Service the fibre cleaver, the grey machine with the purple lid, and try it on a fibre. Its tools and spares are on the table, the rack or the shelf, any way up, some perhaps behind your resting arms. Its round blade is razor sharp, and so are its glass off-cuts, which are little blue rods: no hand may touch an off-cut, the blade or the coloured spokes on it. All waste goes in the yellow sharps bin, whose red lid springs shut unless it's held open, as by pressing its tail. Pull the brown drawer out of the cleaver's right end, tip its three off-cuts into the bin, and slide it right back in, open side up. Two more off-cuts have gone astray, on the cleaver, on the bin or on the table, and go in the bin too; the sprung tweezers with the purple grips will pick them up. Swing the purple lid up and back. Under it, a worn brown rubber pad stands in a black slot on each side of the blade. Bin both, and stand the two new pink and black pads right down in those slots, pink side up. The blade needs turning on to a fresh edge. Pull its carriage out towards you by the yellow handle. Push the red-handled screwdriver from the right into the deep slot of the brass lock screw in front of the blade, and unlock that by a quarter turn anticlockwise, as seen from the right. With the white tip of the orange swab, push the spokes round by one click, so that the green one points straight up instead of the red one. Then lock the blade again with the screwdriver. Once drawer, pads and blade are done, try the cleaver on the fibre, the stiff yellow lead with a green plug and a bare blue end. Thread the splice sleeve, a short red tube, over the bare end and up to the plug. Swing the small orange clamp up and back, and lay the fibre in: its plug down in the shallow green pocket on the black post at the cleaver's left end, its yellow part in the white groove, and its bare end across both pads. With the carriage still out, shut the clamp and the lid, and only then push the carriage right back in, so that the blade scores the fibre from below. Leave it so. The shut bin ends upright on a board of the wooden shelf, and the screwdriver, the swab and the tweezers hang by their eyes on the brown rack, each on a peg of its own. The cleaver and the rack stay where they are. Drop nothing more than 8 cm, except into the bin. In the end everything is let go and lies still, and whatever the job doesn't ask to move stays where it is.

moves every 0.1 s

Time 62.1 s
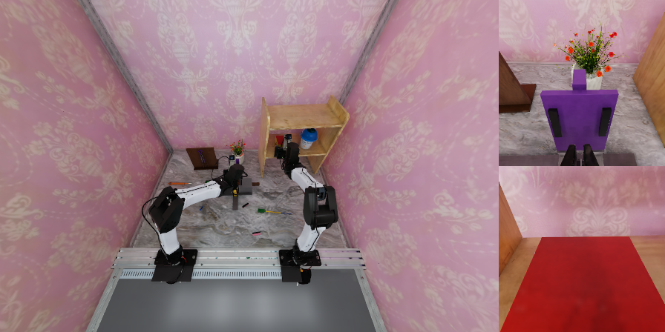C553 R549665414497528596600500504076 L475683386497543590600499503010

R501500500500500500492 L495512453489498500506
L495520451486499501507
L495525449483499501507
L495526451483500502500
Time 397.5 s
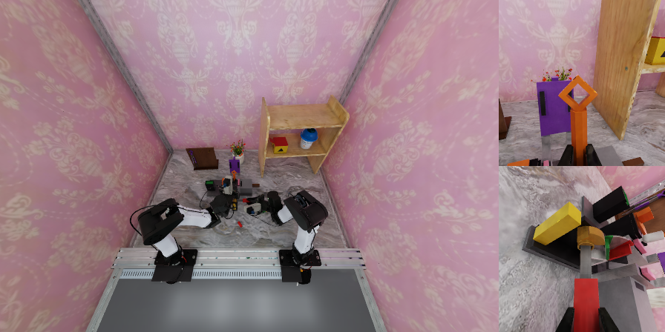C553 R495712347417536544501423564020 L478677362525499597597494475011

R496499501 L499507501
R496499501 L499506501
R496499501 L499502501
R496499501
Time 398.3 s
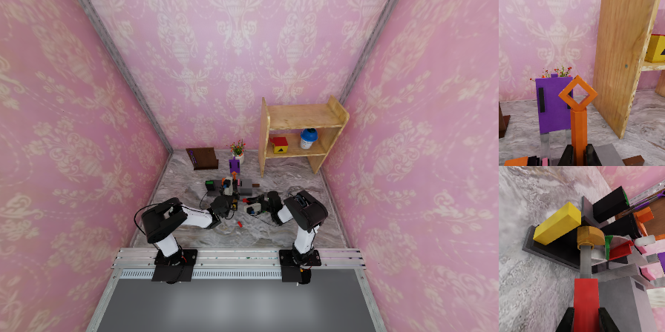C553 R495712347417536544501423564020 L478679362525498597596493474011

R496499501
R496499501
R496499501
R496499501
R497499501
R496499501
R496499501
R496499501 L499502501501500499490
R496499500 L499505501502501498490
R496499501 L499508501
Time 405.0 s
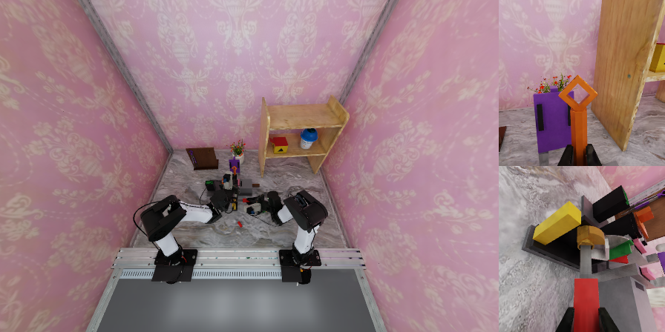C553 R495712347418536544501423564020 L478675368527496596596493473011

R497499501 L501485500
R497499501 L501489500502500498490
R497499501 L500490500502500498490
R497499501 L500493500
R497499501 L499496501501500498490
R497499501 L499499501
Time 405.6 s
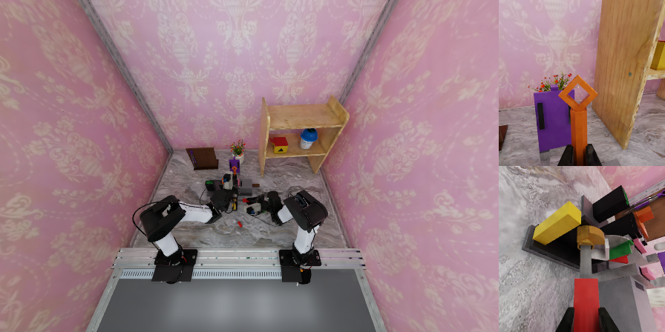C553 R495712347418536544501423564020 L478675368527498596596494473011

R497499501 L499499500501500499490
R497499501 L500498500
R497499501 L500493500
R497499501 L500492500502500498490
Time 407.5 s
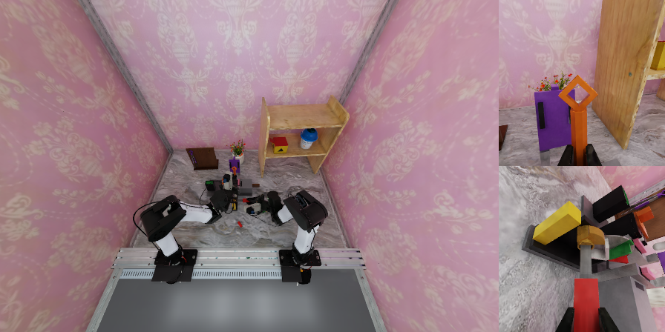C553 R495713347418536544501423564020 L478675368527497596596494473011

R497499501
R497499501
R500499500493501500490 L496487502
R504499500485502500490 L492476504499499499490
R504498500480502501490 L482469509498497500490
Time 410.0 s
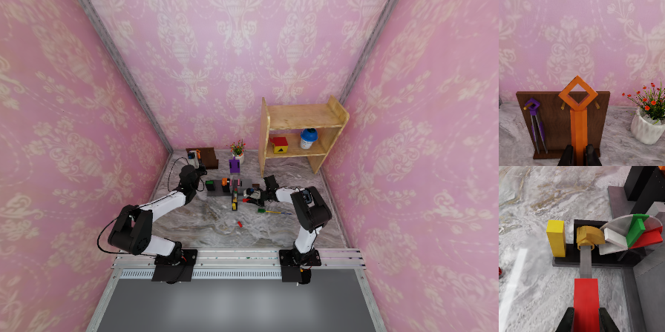C553 R495712347418557504500493600020 L427667391496514599600496504011

R506501496481503500490 L484535511496498500490
R506500496478503500490 L478544513495497501490
R506500496482503500490 L482540509495497501490
R506500496480503501490 L489538511496499501490
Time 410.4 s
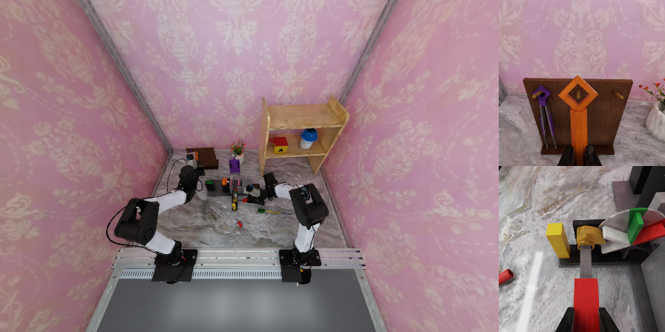C553 R495712347418557496500507600020 L421676394493517598600497508011

R506500497479504501490 L495533513
R506499497479503501490 L496530513499500501490
R506499497479503501490 L496524516499500502490
R506498497480502500490 L498513517501501503490
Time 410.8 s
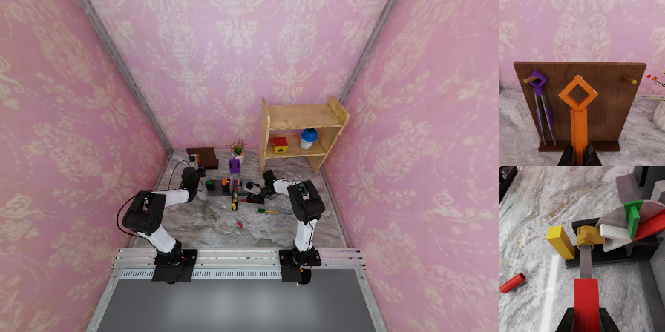C553 R495712346418555486500524597020 L420684398493519598600498507011

R506498497481502501490 L499506519502501503490
R506498497486502500490 L499504515
R506498497483502501490 L499505509
R506497497478502501490 L499507504
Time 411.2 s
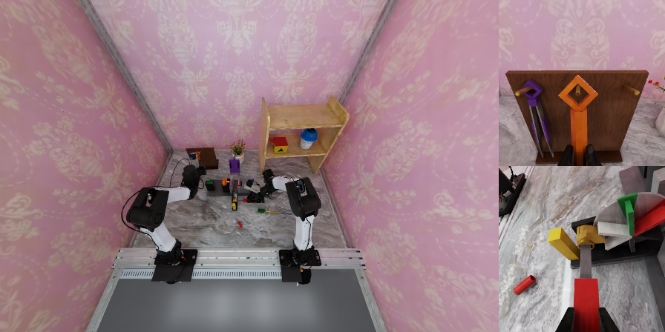C553 R495712346418553479500538593020 L420683402494517598600499506011

R505496497473502501490 L498509503
R505495497471503500490 L498509503
R505495497471503500490 L498508503
R505494498471503500490 L499505502
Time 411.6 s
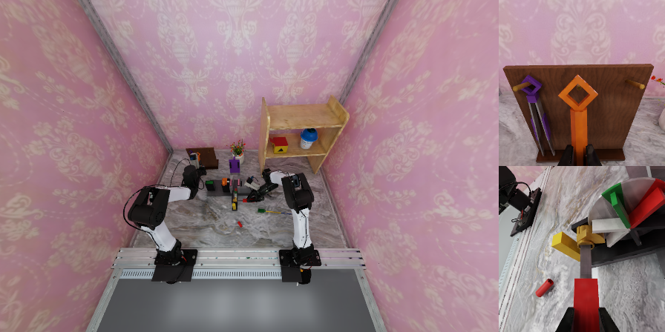C553 R495712346418545466500561579020 L420686402493518598600500507011

R505496500475503501490
R505497503480503501490
R504498505485503501490
R504498505490503500490
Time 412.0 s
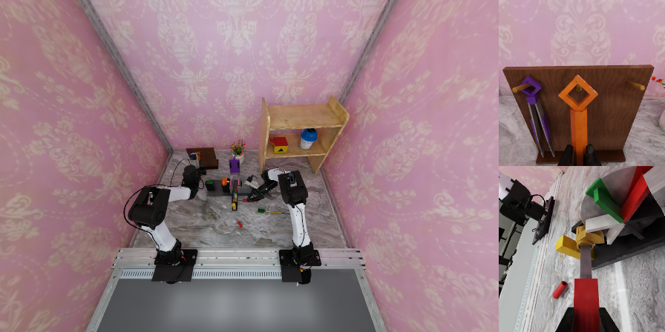C553 R495712346417537458500575566020 L420685403494517598600500507011

R504498505495503500490
R502498503496502500490
R500498501496502500490
R500498501496502500490
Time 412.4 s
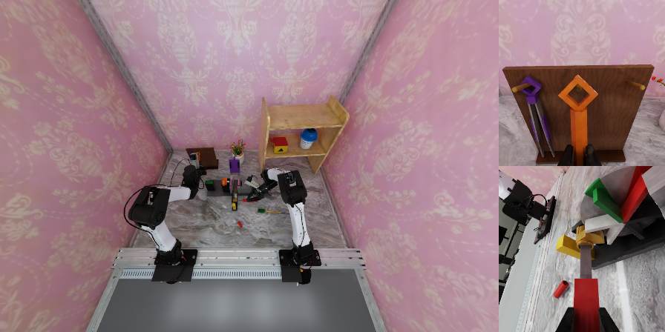C553 R495712347418536457499576565020 L420685403493517598600500507011

R501498502496503500490
R502498502496503500490
R502498502496503500490
R502498502496503500490
R502498502496503500490
R501498502497503500490
R501498501497502500490
R500498501497502500490
R500498501497502500490
R500498501497502500490
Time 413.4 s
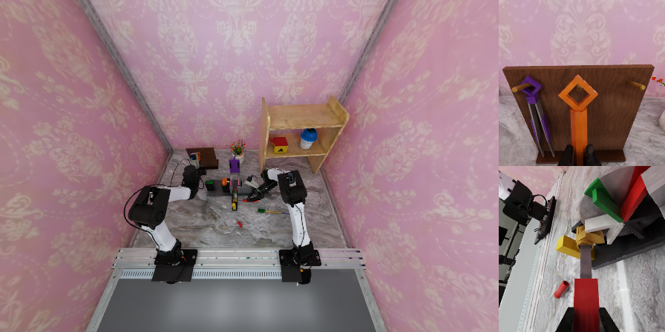C553 R495712346418536457500576565020 L420685403493517598600500507011

R500499501500502500490 L500501503
R499500502503501500490 L500502506
R499500502504501501490 L500503507
R499501503507500500490 L500503507
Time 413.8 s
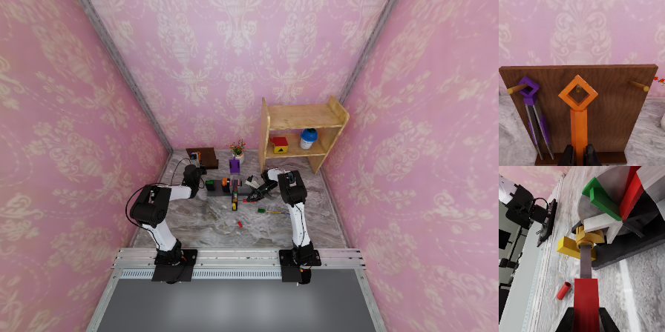C553 R495712346417535457501578562020 L420686404493518598600500507011

R499500503509500500490 L499503507
R499500503511499500490 L499503507
R500500502512498500490 L499501505
R500499501513498499490 L500499503
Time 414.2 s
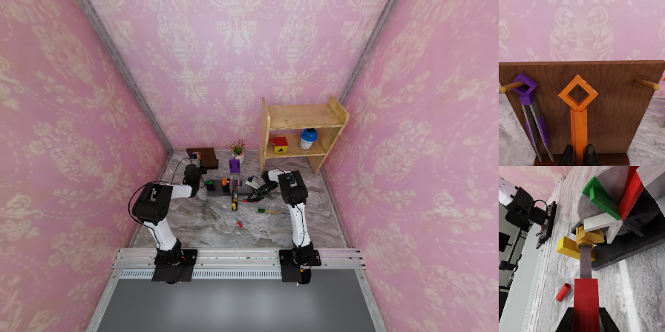C553 R495712346416534459501578563020 L419688406493519598600500507011

R500499502513497499490 L501497501
R500499502512497499490 L501496501
R501499503511497499490 L501497501
R501499503511497499490 L501497501
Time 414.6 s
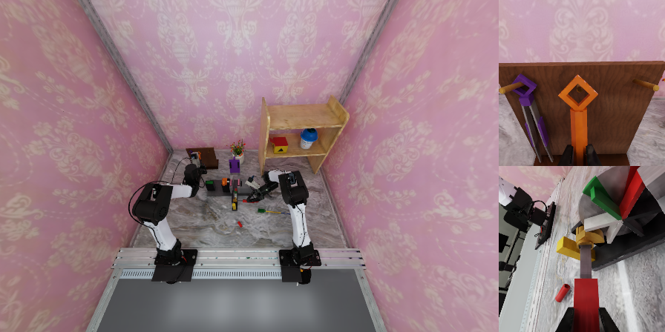C553 R495712346415535460502577564020 L419688406493518598600500507011

R500499503512497499490 L501497501
R500499503511497499490
R500499503509497499490
R500500503506498500490
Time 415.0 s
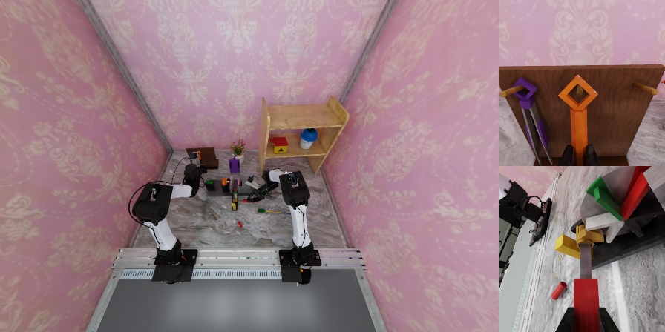C553 R495712346416539461502573568020 L419687406493517598600500507011

R499500502505498501490
R499500502503499501490
hold
hold
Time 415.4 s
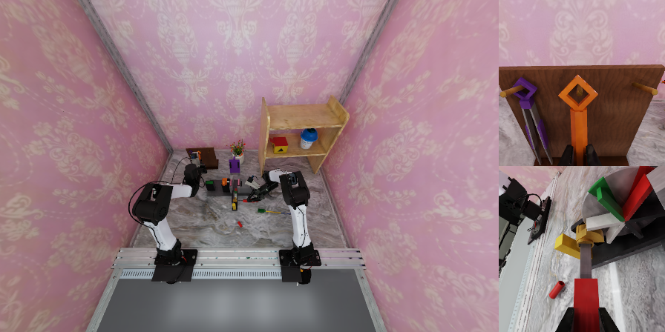C553 R495712346417539461501572570020 L419687406493517598600500507011

hold
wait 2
R507502500499500500490 L500501501
R513505499 L501502502
R518507498497500499490 L501502502
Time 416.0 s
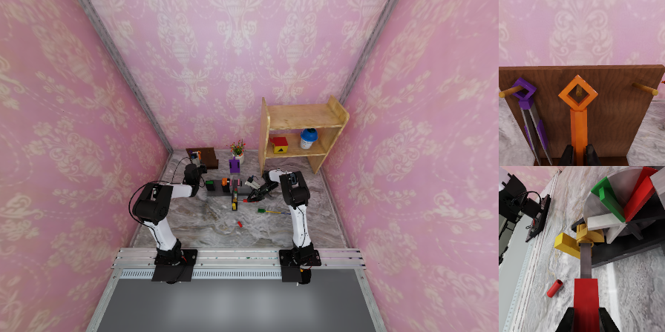C553 R496713346417540461500569572020 L420688407493517598600500507011

R516507496495500499490 L500502501
R516506497493501499490 L500501502
R514505496492501499490 L500501503
R513506495492502500490 L500502503
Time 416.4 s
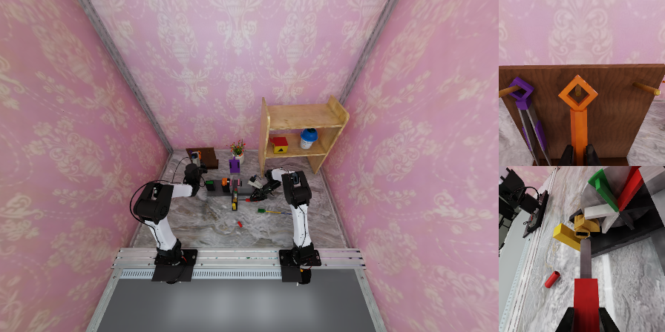C553 R500713347417542462500567574020 L420688407493518598600500507011

R511506494491502500490 L499501502
R508506493491502500490
R505506492490501500490
R502504492491501500490
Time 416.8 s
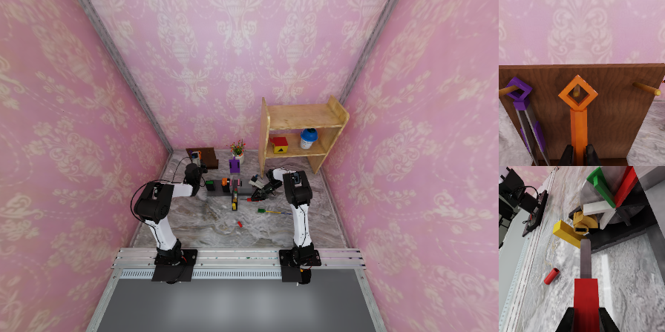C553 R501712348417542463500567575020 L420688408494518598600500506011

R500502493492501500490
R498499494494501500490
R499499495494501500490
R500499496494502500490
R500499495494502500490
R500498495494502500490
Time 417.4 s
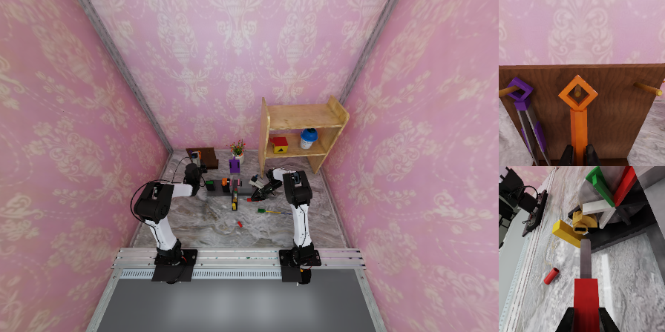C553 R501713348417542463500567574020 L420688408494518598600500507011

R500498495494501500490
R500498494494501500490
R500498494494501500490
R500498495495501501490
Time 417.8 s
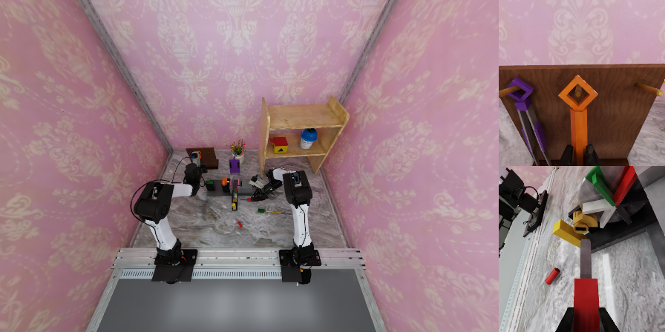C553 R501712347417542462501568573020 L420688408493517598600500507011

R499499496496501501490
R499499497497501501490
R499500498497501501490
hold
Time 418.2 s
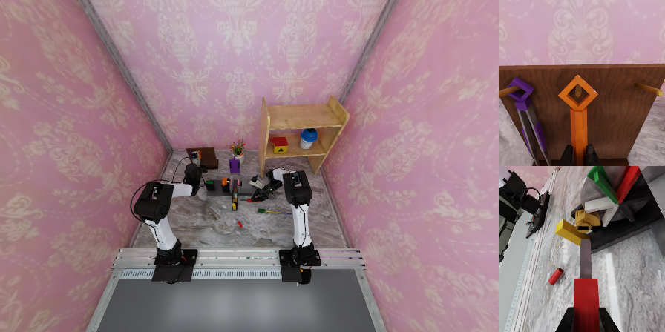C553 R501712347417541462501570571020 L420688408493517598600500507011

hold
hold
hold
hold
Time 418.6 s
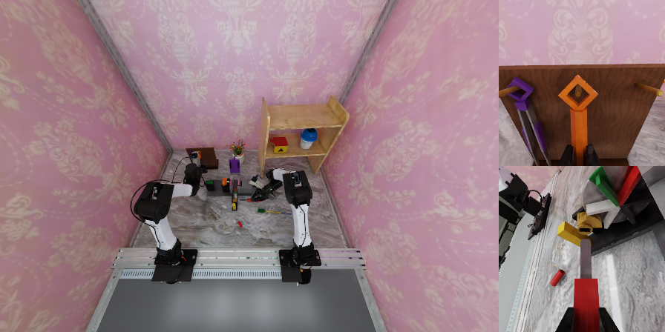C553 R501712347417540462501570571020 L420688408493517598600500507011

R500502500
R500502500
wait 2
R513495500 L500498504502501500490
R526489499501500500490 L500496508504501500490
R524481487504501499490 L499495510508500500490
R518477476509501498490 L500495510512500501490
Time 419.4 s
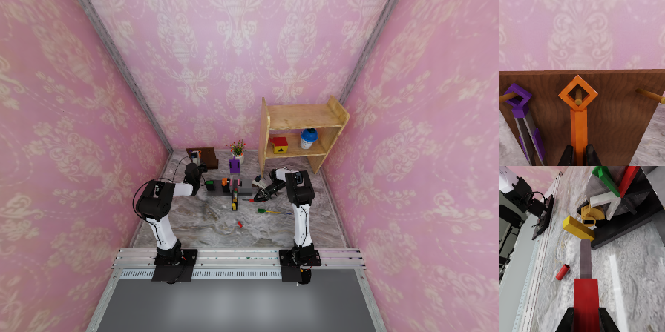C553 R506710344415538463503573568020 L419688410494514599600500506011

R508474469512500497490 L500494508513500501490
R492473474519499498490 L499493507514500501490
R481478479522500498490 L499490507515500501490
R474484478522501498490 L499489507515500501490
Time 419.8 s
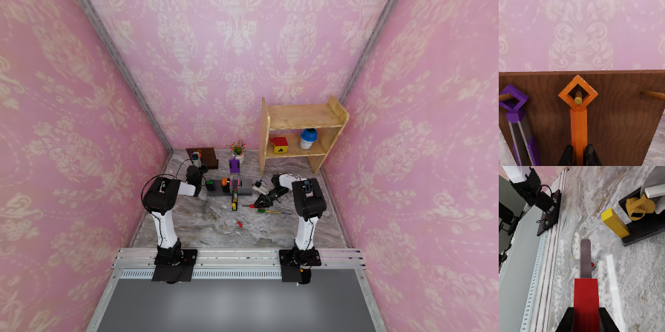C553 R504702331416543466503566575020 L419689413494503600600500506011

R478488489519502499490 L500491505512500500490
R475492496520503499490 L500496504510500501490
R471495499521503499490 L500502505509500501490
R465496491522503499490 L500506507509500501490
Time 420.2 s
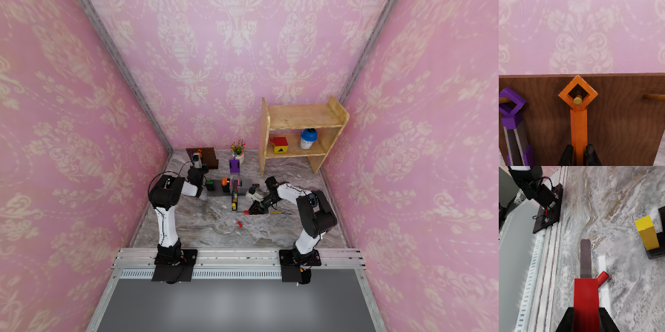C553 R496701322418548470502556583020 L419690415493494600600500507011

R471493500520503501490 L500506505506501501490
R468494508521506502490 L500502502504501500490
R463496513523507502490 L500496500
R457498508524507502490 L501496500
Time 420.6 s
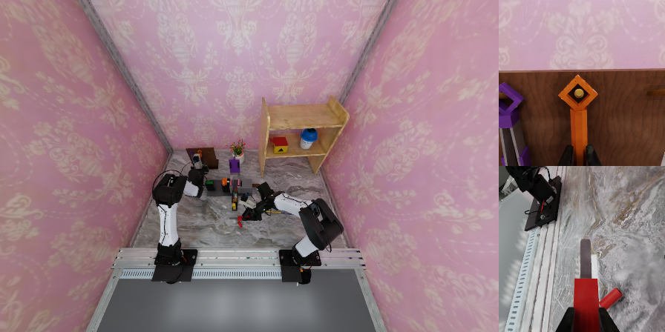C553 R487703315420553473502547588020 L419691416494489599600500506011

R452496508526507503490
R450494515527509505490 L501502499
R449493518527510506490 L501502499
R447495520525511507490 L501502499
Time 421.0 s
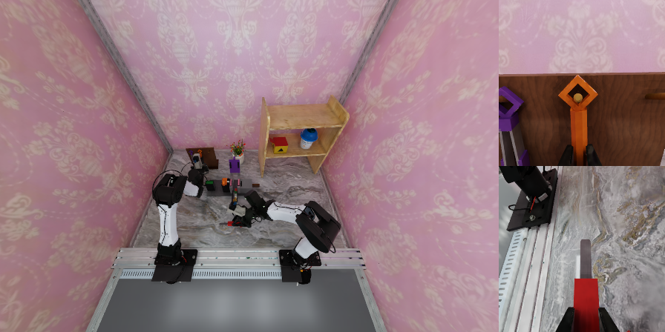C553 R474707311421559482502532595020 L419691416494488599600500506011

R448499521524511506490 L501503499
R447499522523511507490 L500503499
R458489525520510508490 L500503499
R454483529520509511490 L500503499
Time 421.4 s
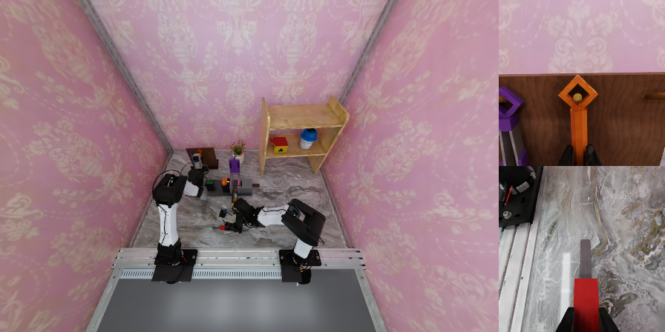C553 R464715309424564490505521598020 L419691416494488599600500506011

R449481530520509512490 L500503499
R442486526520508512490 L500503499
R447492525518507511490 L500503499
R455492528516507511490 L500503499
